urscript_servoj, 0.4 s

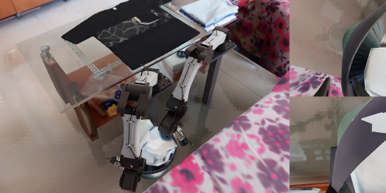R joints 110 167 120 -43 10 -68, -137 240 239, 17 7 -98, 3 100 7, 3. L joints 130 149 81 -37 3 99, -206 488 252, 21 -16 -96, 50 -83 25, 38. Camera -642 733 1339, 53 -38 -76, -61 -79 -3
servoj([1.9177, 2.9209, 2.1013, -0.7494, 0.1814, -1.1875]) # right
rq_move(247) # right
servoj([2.2700, 2.6042, 1.4125, -0.6393, 0.0532, 1.7295]) # left
rq_move(150) # left

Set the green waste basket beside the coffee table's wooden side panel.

rq_move(255) # right
servoj([2.2720, 2.6423, 1.3743, -0.5979, 0.0652, 1.7168]) # left
rq_move(153) # left
